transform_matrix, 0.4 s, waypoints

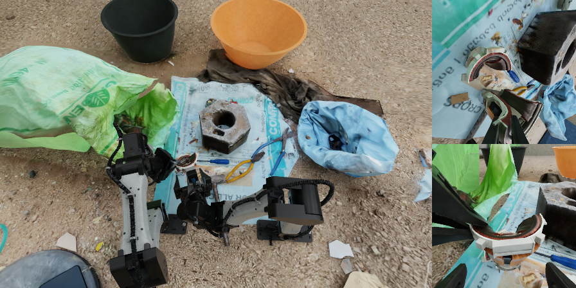R 149 130 125, 91 37 -20, 37 -93 -3, 82. L 181 183 147, 47 -47 -75, 63 -42 65, 13. Camera -159 35 894, 50 1 -87, 6 -100 2
right matrix: 0.198 0.375 0.906 0.149 0.050 -0.927 0.373 0.130 0.979 -0.029 -0.202 0.125; gripper: 0.082
left matrix: 0.616 0.632 0.470 0.181 0.781 -0.416 -0.466 0.183 -0.099 0.654 -0.750 0.147; gripper: 0.013

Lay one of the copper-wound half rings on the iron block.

right matrix: 0.191 0.349 0.917 0.153 0.066 -0.937 0.343 0.125 0.979 -0.005 -0.202 0.121; gripper: 0.083
left matrix: 0.617 0.629 0.474 0.181 0.782 -0.417 -0.464 0.183 -0.094 0.657 -0.748 0.147; gripper: 0.000
